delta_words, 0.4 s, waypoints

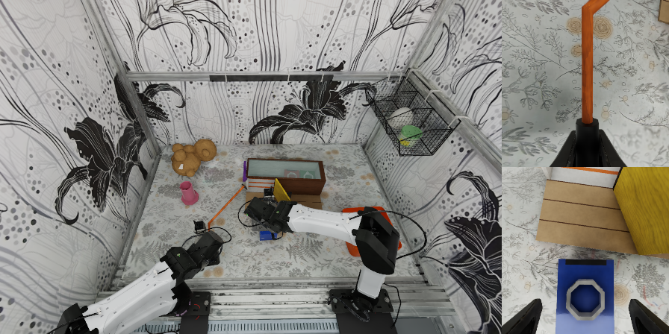R 65 808 409, -3 86 50, 100 0 7, 85. L -151 842 297, 9 87 49, 98 -17 12, 17. Camera 908, 0 77 64, 100 0 0

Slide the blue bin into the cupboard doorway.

R down 1 tipaway 0 open 1 L left 24 down 5 away 1 ccw 6 tipleft 2 close 17
